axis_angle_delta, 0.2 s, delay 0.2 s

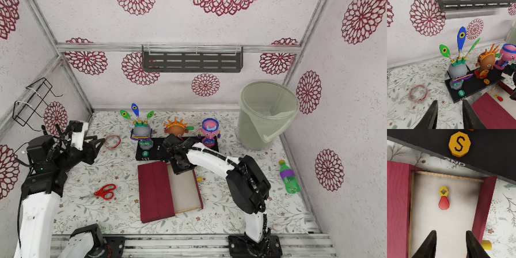R 301 -18 88, 25 9 -96, 35 -94 1, 37. L 298 286 306, 87 -37 -34, -39 -92 1, 30. Camera -134 -58 887, 64 -1 -77, -1 -100 1

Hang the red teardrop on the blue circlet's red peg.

right position: -0.2 1.3 -1.3; rotation: -0.01 0.72 0.69 0.7; gripper: 3.6
left position: 0.0 0.0 0.0; gripper: 3.0
